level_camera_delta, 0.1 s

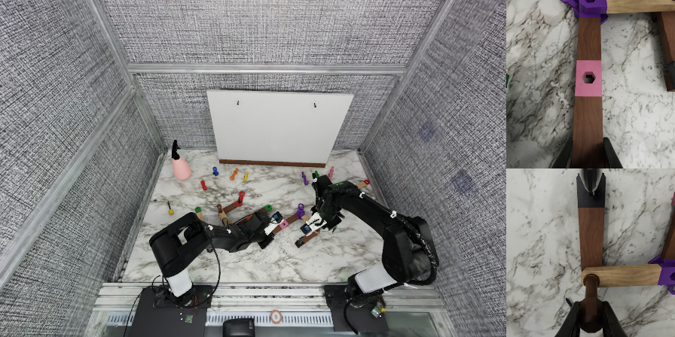R 276 810 368, -2 100 -1, -55 0 84, 20. L 79 867 359, 57 73 37, 55 0 -84, 26. Camera 886, 0 77 64, 100 0 0

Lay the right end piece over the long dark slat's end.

R500500500499500499525 L498504504499498502474
